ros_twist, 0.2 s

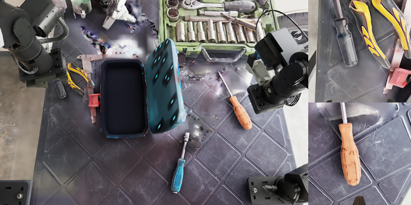R 216 -316 102, 4 -6 -100, 24 -97 6, 0. L 285 223 99, -4 -9 -99, 24 -97 8, 52. Camera -2 0 704, 35 -6 -94, -2 -100 5

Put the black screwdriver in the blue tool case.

right_twist: {linear: {x: 0.019, y: -0.019, z: -0.010}, angular: {x: -0.02, y: 0.08, z: 0.03}}
right_gripper: {position: 0.000}
left_twist: {linear: {x: 0.009, y: 0.001, z: 0.005}, angular: {x: 0.07, y: -0.04, z: 0.17}}
left_gripper: {position: 0.052}
